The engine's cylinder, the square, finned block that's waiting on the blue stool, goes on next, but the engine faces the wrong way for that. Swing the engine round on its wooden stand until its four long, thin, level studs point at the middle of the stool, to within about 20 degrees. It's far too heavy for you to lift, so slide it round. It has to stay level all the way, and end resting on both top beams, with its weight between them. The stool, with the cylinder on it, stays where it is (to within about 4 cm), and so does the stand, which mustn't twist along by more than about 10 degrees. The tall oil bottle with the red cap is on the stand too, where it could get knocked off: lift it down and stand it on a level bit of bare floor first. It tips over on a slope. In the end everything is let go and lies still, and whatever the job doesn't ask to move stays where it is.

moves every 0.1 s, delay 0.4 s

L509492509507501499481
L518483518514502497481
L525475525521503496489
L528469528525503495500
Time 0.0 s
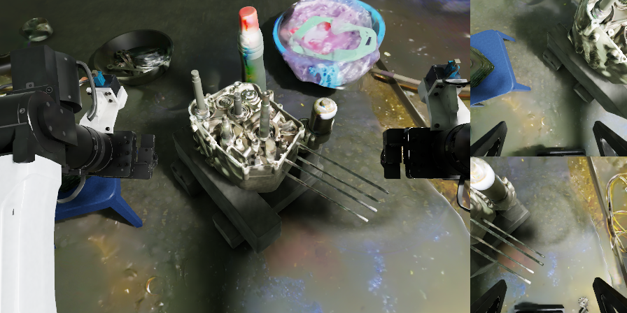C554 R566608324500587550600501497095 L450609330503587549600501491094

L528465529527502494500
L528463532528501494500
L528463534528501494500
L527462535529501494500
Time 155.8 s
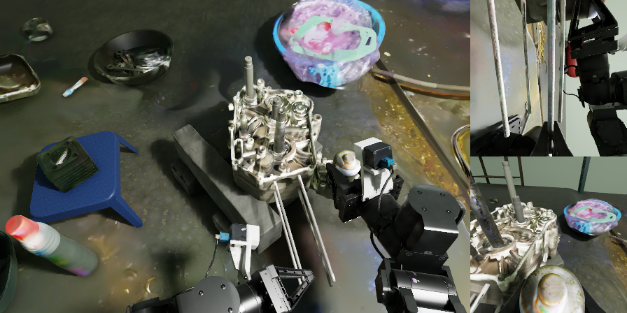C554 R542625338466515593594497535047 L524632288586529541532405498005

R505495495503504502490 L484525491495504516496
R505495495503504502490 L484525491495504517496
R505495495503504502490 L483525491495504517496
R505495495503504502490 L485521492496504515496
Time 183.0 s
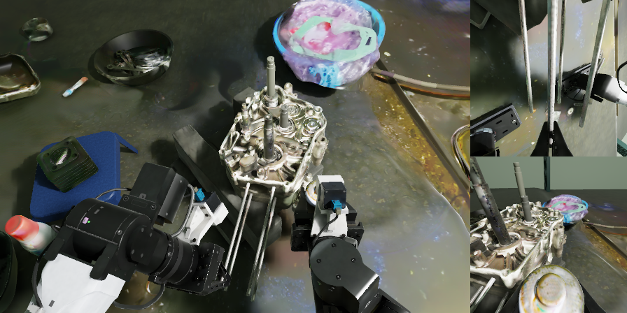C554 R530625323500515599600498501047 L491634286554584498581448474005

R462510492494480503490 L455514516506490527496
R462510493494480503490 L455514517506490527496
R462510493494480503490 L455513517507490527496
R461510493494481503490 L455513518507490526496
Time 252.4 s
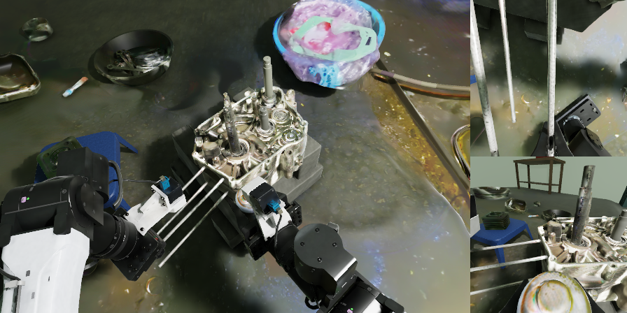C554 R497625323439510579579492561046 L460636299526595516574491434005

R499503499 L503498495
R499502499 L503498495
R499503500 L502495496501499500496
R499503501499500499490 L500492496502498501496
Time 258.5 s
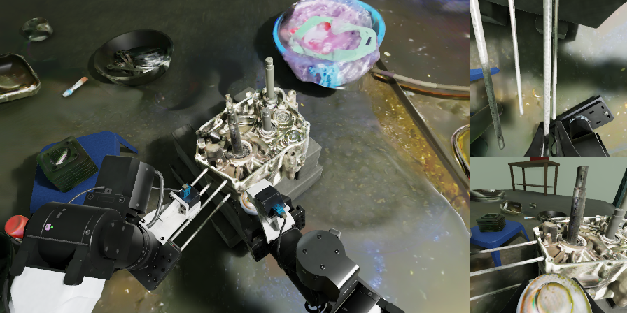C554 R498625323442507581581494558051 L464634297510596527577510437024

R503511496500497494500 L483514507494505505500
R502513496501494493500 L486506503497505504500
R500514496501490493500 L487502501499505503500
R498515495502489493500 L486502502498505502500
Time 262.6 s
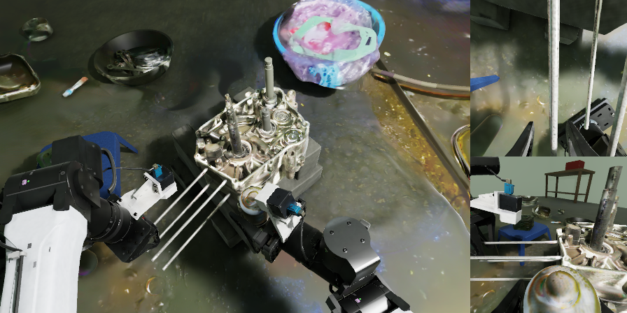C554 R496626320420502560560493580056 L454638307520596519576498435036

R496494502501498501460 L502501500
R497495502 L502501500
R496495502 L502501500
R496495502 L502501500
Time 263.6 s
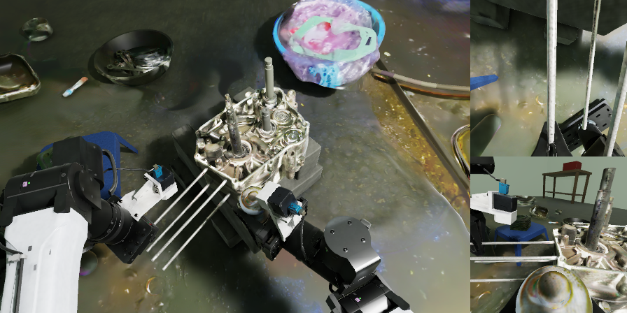C554 R497626321422502562562492578046 L455638306520596520577498436004

R497495502 L502501499
R497495502 L502501499
R497495502 L502501499
R497495502 L502501499
R497495502 L502501499
R497495502 L502501499
R497495502 L501498499500500500497
R497496502 L499495499501499500497
R497496502 L499495499
R497496502500499501490 L498492499502499501497
R497497502 L498490499503498501497
R498497503 L497489498503498501497
R498498503499500501490 L496487498503497502497
R498498503 L495484498504497502497
R498499502 L495483498504497502497
R498498503 L495483498504497503497
R498498503 L496484498504497502497
R498499503 L495483498504497502497
R499499503 L495483498504497502497
R499498503 L495483498504497502497
R499499503 L496484498504497502497
R498499503 L497484498504498502497
R498499503 L497484498504498503497
R498499503 L497484498504498502497
R498499503 L497484498504498502497
R498498503 L497484498504498502497
R498499503 L497484498504498502497
R499498503 L497484498504498502497
R498499503 L497484498504498502497
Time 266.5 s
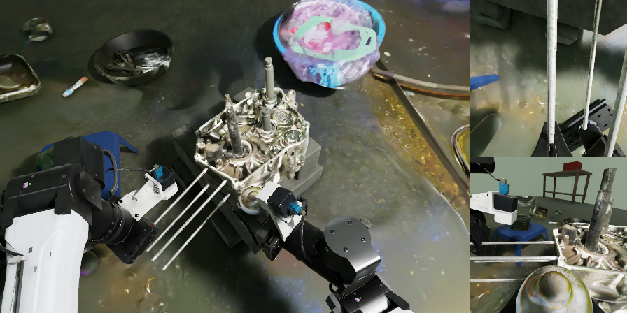C554 R497626321422502562562491578046 L455638306519596520577498436004

R498498503 L497484498504498502497
R498498503499501500490 L490479505508497505497
R498499503 L483473512513496509497
R498499504 L477468517516495512497
R497499504 L472462522520494514497
R497498504 L468457526522494516497
R496499504 L464453528525493518497
R496499504499501500490 L462450529525493518497
R496500503 L460449528525492519497
R495501503500501499490 L460449527525492518497
R495502503500501499490 L460450526524492518497
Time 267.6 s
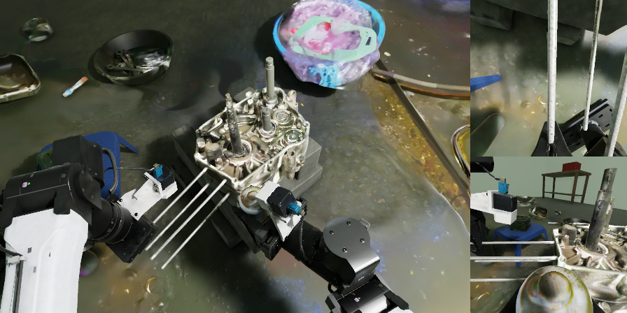C554 R497626321422501563563492578046 L454637307518596521576500435004

R494503503500502498490 L459450526524492518497
R494503503 L458448527524492519497
R493503503499502498490 L457448528525493519497
R494503503 L457448528525492520497
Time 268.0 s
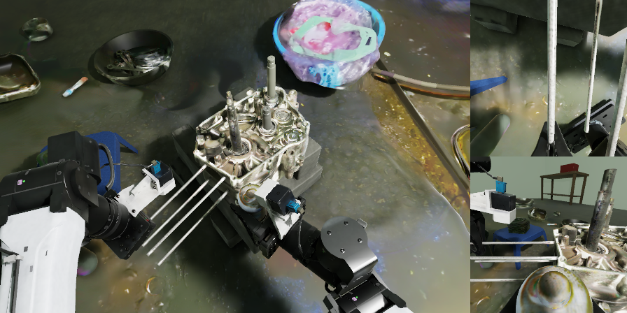C554 R496625322423500564564493577046 L453636308517596523575502434004

R493503503 L457447529526492520497
R494504503 L457447528526492520497
R494504502 L457447528526492520497
R495504502 L458448527526492520497
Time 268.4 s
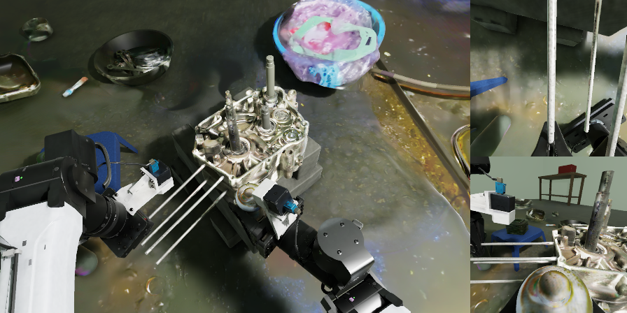C554 R495625322424499565565493575046 L452636309518596522575501433004

R495504502 L458448527526492520497
R495504502 L458448527526492520497
R495504502 L458448527526492520497
R495504502 L458447527526491520497
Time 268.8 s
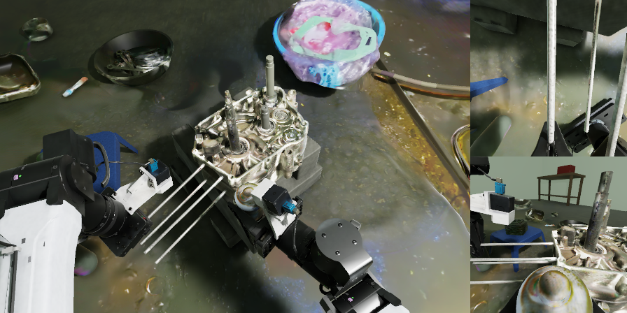C554 R495624322425499566566493575046 L452636309519596522574501433004

R495504502 L458448527526491520497
R495504502 L458448527526491520497
R495504502 L458448527526491520497
R495504502 L458448527526491520497
R495504502 L458448527526491520497
R495504502 L458448527526491520497
R500500500500500500490 L500500500500500500497
hold
L499494503
R499502501 L498490506
R499502501 L498485508
L499479511503499501497
R500496501 L500468514506499501497
R499497501 L501465516506499501497
R499498501 L502463518510499500497
L502462520512499499497
L503458522515499499497
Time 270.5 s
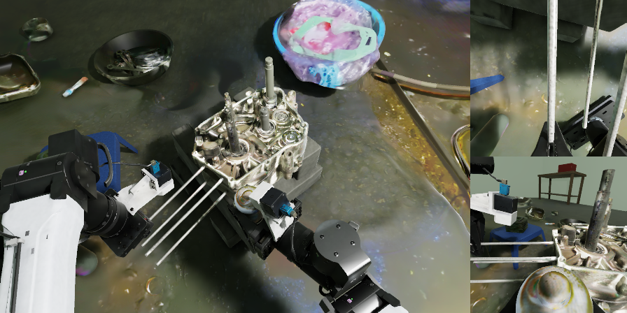C554 R495626322425500566566492575046 L452637308518597515574497433004

L503453525517499499497
L504450527519498499497
R499498501 L505441530521498498497
L505442529521498498497
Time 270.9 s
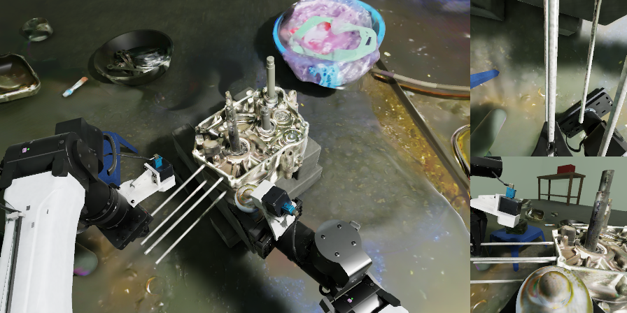C554 R495625322425499566566493575046 L452636308517598507574492433004

R499503499 L506451525522497496497
L507450526522497496497
R500503498 L507451526524497495497
L508445527525496495497
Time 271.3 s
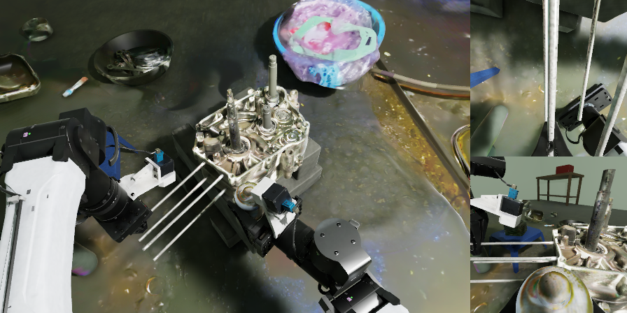C554 R495625322425500566566494575046 L451634309515599503573492432004

R501498500 L508442527525497496497
L508448527525496495497
L508446526525497496496
R500504499 L507452525525496495496
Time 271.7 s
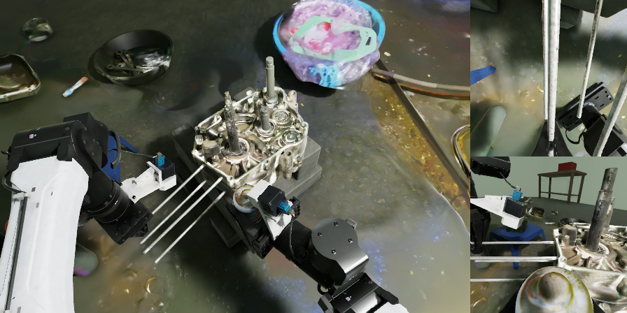C554 R495625322425500566566493575046 L451634309514599502573491432004

R501502499 L508450525525497495496
R499505498 L507457524524496494496
R499505498 L507457524524497495496
R499506498 L506460523523497495496
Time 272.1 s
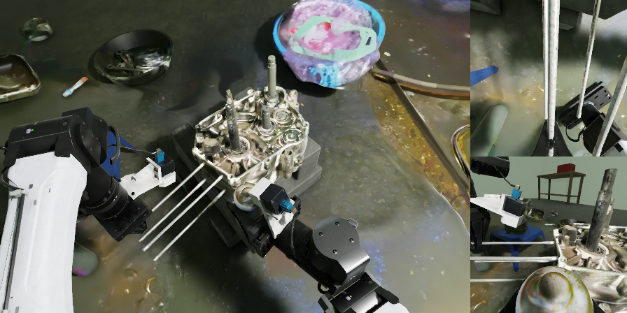C554 R495624323425499566566495575046 L451632309514599502573492432005

R500504499 L507455524524496494496
R500504499 L507455524524497495496
R500505499 L507460523523497495496
R500505499 L507459523523497495496
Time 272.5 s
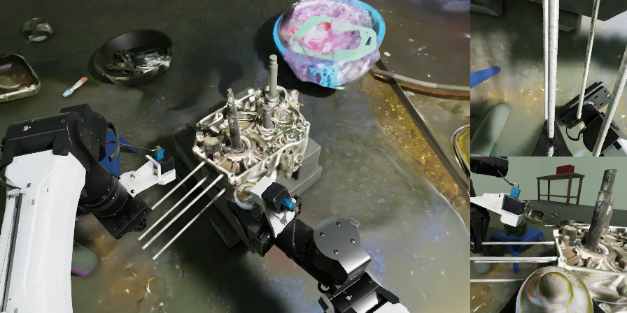C554 R495624323425499566566494575046 L451633309514599502573492432005

R500506499 L506461523523497495496
R500506499 L506461523523497495496
R498506500 L502463524524497496496
R497507501499501497490 L498466524525497496496
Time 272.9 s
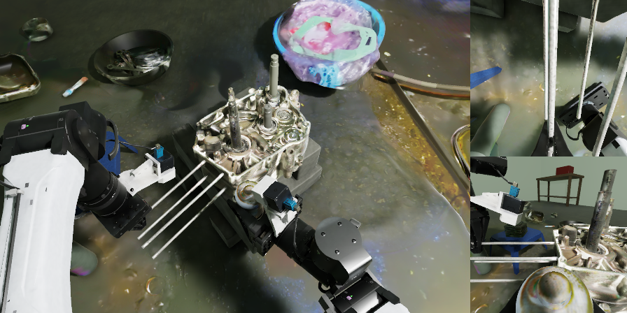C554 R495624323425498566566495575046 L451632309514599503573492432005

R495507502499502497490 L494468525526498497496
R493508502499502497490 L490470526526498498496
R491508503499503497490 L486472525526499500496
R490506503500503497490 L482474526527499503496
R489507503499502497490 L478476526527499505496
R490506504499502497490 L476477524527499506496
R490506504498502497490 L475477522526498507496
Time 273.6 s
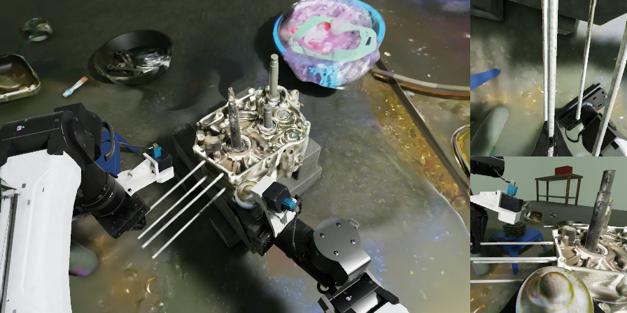C554 R495624323427498568568495573046 L451632310518598504572490431005

R490505504498502498490 L473477522526498509496
R490505505498502498490 L470476521526498511496
R500500500500500500490 L500500500500500500496
R500500500500500500490 L500500500500500500496
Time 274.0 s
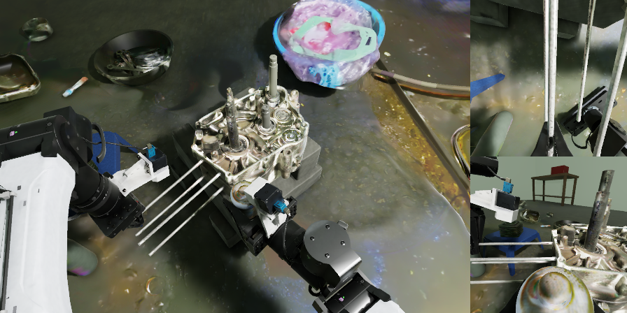C554 R493625324429499570570493571046 L449633312520598508571491430005

hold
R498504500
R500503502 L501498500504500500496
R500503502 L500495500508499501496
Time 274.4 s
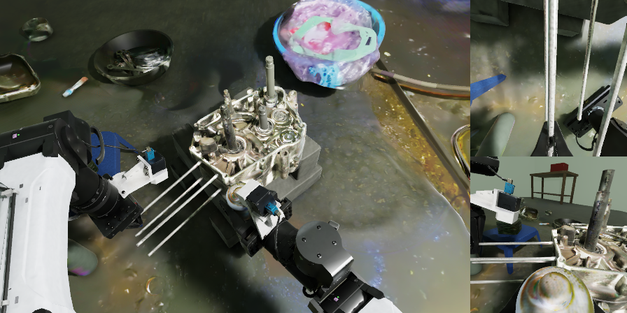C554 R492626324430501571571491570046 L448636312520598507569491429005

R500503504499501500490 L497489501514499502496
R499503505498502500490 L495483503519498504496
R497503506 L487478513522498507496
R498500506 L480473523525498510496
R497499506 L472469533527497513496
R496499506499503500490 L464464542531497516496
R495499507499503500490 L459460549534497518496
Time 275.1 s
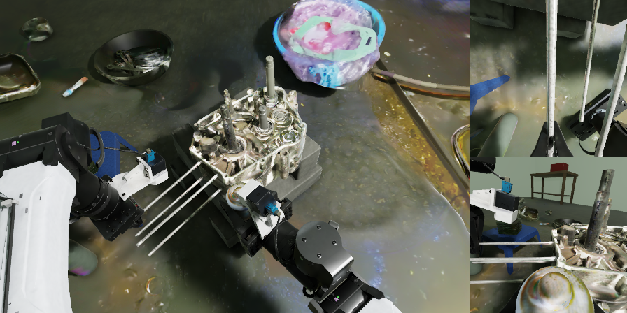C554 R492626324430501571571491570046 L448636313518598513570497428005

R496499506499503500490 L461460548534497517496
R496499506 L457456554536497519496
R498499506 L458456552535496519496
R498499506 L459456551534496519496
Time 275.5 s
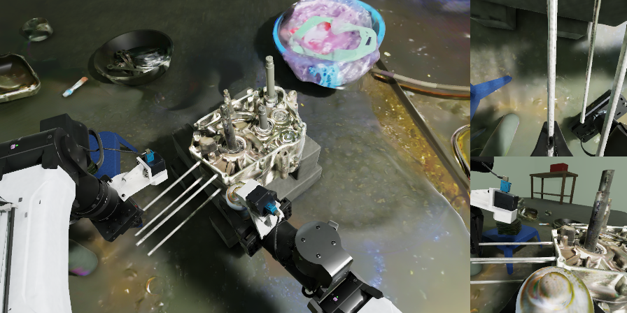C554 R491626324430500572571491569046 L447636313517597515569499428005

R499499506 L459457550534495518496
R498499505 L459457550534495518496
R499499505 L459456550534495518496
R499499505 L459457550534495518496
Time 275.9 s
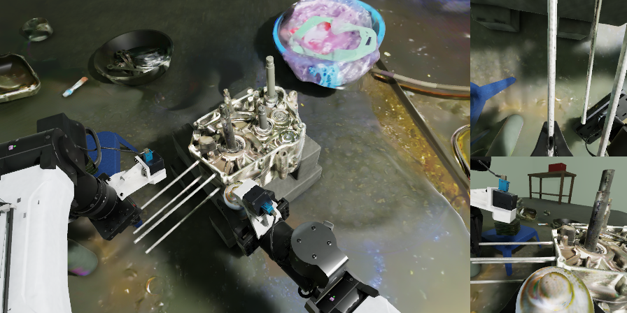C554 R491626324431500572572491569046 L446636314517597516569500427005

R498499505 L459457550534495518496
R498499505 L459457550534495518496
R498499505 L459457550534495518496
R499499505 L460457550534495518496
R499499505 L460457550534495518496
R499500505 L460457550534495518496
R498499504 L460457550534495518496
R500500500500500500490 L500500500500500500496
hold
L501501497
R500503501 L503502495
R500503502 L506504492
R500503503 L504500493503499501496
R500502504 L502496494503499500496
R499501503 L502496494
R498500503 L503493495503500499496
R498499503 L502490496504500499496
R498499504 L502488497505500499496
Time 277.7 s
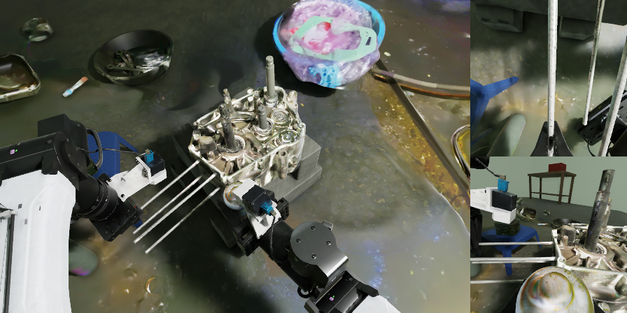C554 R491626324431500572572491569046 L446636314514597519569504428005

R498499505 L501485497505500498496
R498499505 L501482498506500498496
R497499505 L500480499507500498496
R497499505 L500480499507500498496
R497499505 L500480499507500499496
R497499505 L501480499507500499496
R497499505 L501480499507500499496
R497499505 L500480499507500499496
R497499505 L500480499507500499496
R497499505 L501480499507500499496
R497499505 L501480499507500499496
R498499506 L501480499507500499496
R498499506 L500480499507500499496
R497499505 L500480499507500499496
R497499505 L501480499507500499496
R497499505 L501480499507500499496
R500500500 L500500500500500500496
hold
L501504499
R500502502 L502509497
R499503503 L501506498501501500496
R498503503 L500502498501502499496
R497501503 L500499499501503498496
R496499504 L499496500502504498496
R494499504 L498493501502505498496
R493499505499501500490 L497489502503506498496
R492499506 L496486503503507498496
